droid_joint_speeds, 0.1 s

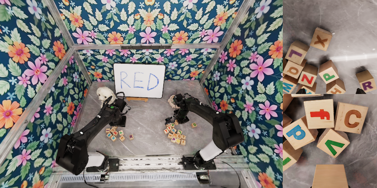R joints 18 94 64 -60 0 -90, 265 -217 76, -2 0 -100, 95 32 -2, 29. L joints -24 78 57 -61 -1 -18, 232 207 113, 11 -3 -99, -9 -100 2, 54. Camera -100 61 875, 62 -1 -79, -2 -100 0

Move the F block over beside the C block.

[0.28, 0.09, 0.19, -0.10, 0.02, 0.35, 1.00, 0.39, -0.14, -0.27, 0.32, 0.07, 0.27, 0.41]
